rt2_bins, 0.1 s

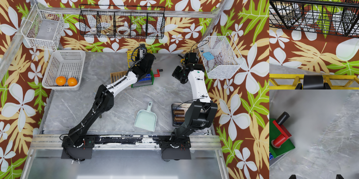R 387 -320 188, 43 10 -90, -44 -84 -31, 45. L 556 -82 240, 97 18 -14, 18 -98 1, 23. Camera -161 -26 981, 49 -2 -87, 0 -100 2

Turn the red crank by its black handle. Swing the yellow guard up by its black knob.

0 128 128 128 128 128 128 127 125 126 128 128 128 128 199
